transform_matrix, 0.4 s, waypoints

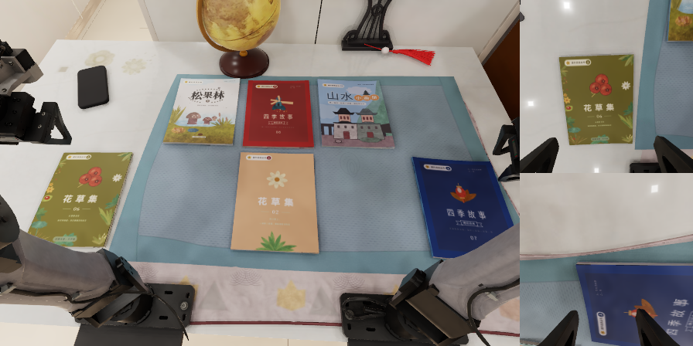R 280 -464 64, 14 -3 -99, -98 11 -15, 56. L 233 397 176, 24 -1 -97, 0 -100 1, 92. Camera -45 -5 545, 51 5 -86, 5 -100 -2
right matrix: -0.113 -0.983 0.144 0.280 -0.994 0.110 -0.029 -0.464 0.013 -0.147 -0.989 0.064; gripper: 0.056
left matrix: 0.970 0.002 0.244 0.233 0.005 -1.000 -0.013 0.397 0.244 0.013 -0.970 0.176; gripper: 0.092

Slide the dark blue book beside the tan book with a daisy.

right matrix: -0.076 -0.997 0.018 0.213 -0.997 0.075 -0.024 -0.504 0.023 -0.020 -1.000 0.044; gripper: 0.092
left matrix: 0.969 0.001 0.245 0.233 0.005 -1.000 -0.014 0.397 0.245 0.015 -0.969 0.176
